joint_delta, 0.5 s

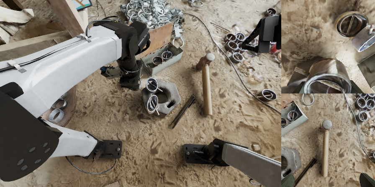R joints -12 77 98 -83 -6 -12, 280 -272 307, 49 1 -87, 2 -100 1, 92. L joints -28 94 74 -66 2 -113, 268 83 110, 4 -6 -100, 100 -8 5, 59. Camera 38 26 542, 38 6 -92, 5 -100 -4

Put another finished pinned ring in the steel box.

R500500500500500500501 L500490522478494509459
